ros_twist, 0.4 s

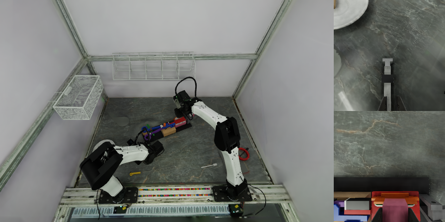R 481 -48 116, 42 18 -89, 39 -92 1, 27. L 230 238 43, 47 53 -71, 77 -64 2, 11. Camera -114 58 871, 64 -2 -77, -2 -100 1

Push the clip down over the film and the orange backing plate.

right_twist: {linear: {x: 0.000, y: 0.000, z: 0.000}, angular: {x: 0.00, y: 0.00, z: 0.00}}
right_gripper: {position: 0.016}
left_twist: {linear: {x: -0.001, y: 0.001, z: 0.002}, angular: {x: 0.00, y: 0.01, z: 0.00}}
left_gripper: {position: 0.010}
